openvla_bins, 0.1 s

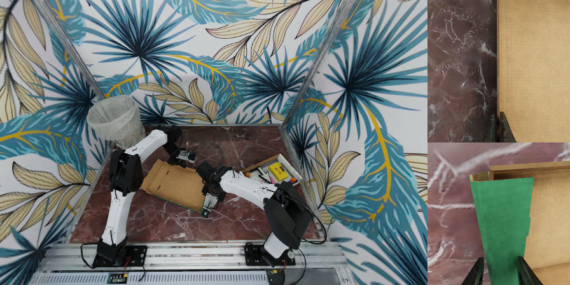R -6 254 755, -13 53 84, -91 -40 12, 37. L -162 129 857, 36 74 57, -34 67 -66, 3. Camera 798, 1 -62 -78

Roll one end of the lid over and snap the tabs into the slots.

127 128 130 130 126 132 81 129 128 128 128 128 128 0
